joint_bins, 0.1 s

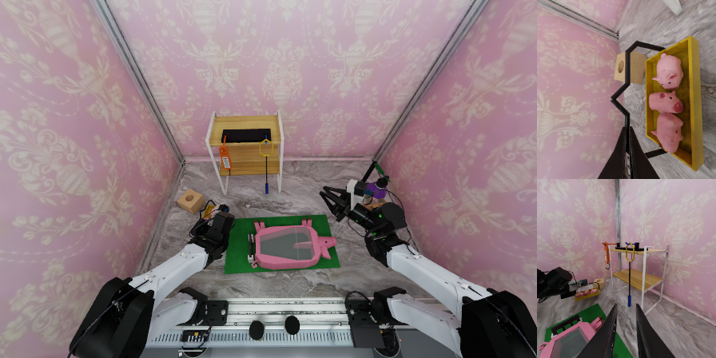R joints 14 66 26 49 -38 6, 308 -125 291, 61 78 12, 79 -62 -1, 25. L joints -22 69 26 -11 -56 24, 279 339 115, 63 63 -45, -9 -52 -85, 6. Camera -51 64 797, 63 0 -77, 0 -100 0

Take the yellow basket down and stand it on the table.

128 128 128 128 128 128 68 128 128 128 128 128 128 0
